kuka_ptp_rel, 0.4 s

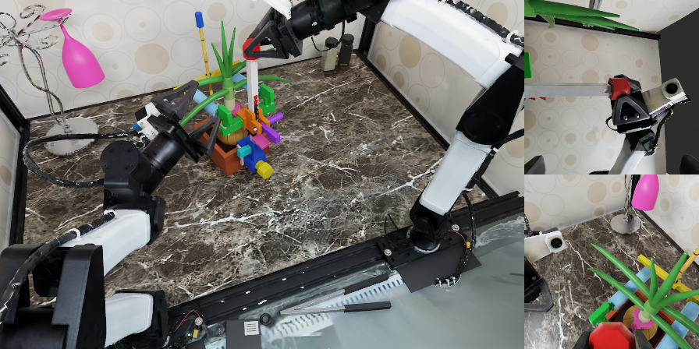R joints 30 91 104 -49 -29 -19, 333 -21 366, 37 78 -51, 90 -44 0, 32. L joints -23 65 21 66 34 -111, 267 97 307, 51 -81 30, -3 33 94, 94. Camera -237 166 730, 59 -21 -78, -34 -94 0

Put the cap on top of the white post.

R: PTP_REL {A1 0.34, A2 -0.61, A3 -1.80, A4 1.21, A5 0.29, A6 0.22}
R: GRIP(0.0)
L: GRIP(94.8)
